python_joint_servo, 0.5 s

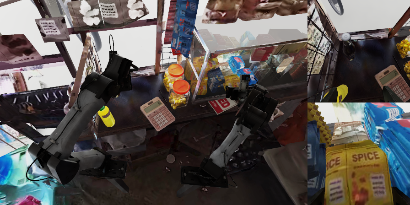R joints -32 127 66 28 -37 -18, 496 -424 41, 89 15 -44, 14 -99 -5, 88. L joints -24 68 78 -62 -24 -27, 296 172 297, 68 15 -72, 20 -98 -1, 64. Camera -168 -7 919, 51 3 -86, 8 -100 1
right.servo_j([-0.564, 2.217, 1.144, 0.491, -0.647, -0.318])
right.gripper.move(0.088)
left.servo_j([-0.423, 1.191, 1.360, -1.075, -0.425, -0.470])
left.gripper.move(0.064)

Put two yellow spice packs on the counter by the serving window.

right.servo_j([-0.564, 2.219, 1.144, 0.494, -0.644, -0.315])
right.gripper.move(0.070)
left.gripper.move(0.065)
